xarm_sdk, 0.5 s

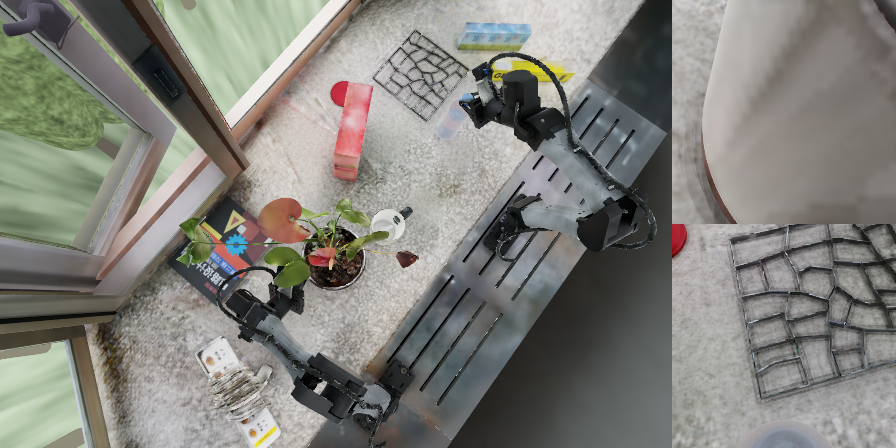R 325 -431 209, 71 -19 -68, -26 -97 0, 30. L 373 204 74, 1 -81 -59, -90 -27 35, 3. Camera 273 191 1168, 11 -15 -98, -78 -63 0
right.set_servo_cartesian([325.4, -430.6, 209.0, 179.9, -47.4, -15.1])
right.set_gripper_position(273)
left.set_servo_cartesian([372.7, 204.5, 74.4, 149.6, -46.9, -50.4])
left.set_gripper_position(29)

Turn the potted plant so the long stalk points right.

right.set_servo_cartesian([325.5, -430.4, 209.0, 179.8, -47.4, -14.9])
right.set_gripper_position(0)
left.set_servo_cartesian([373.4, 206.0, 72.5, 149.1, -46.5, -49.9])
left.set_gripper_position(166)
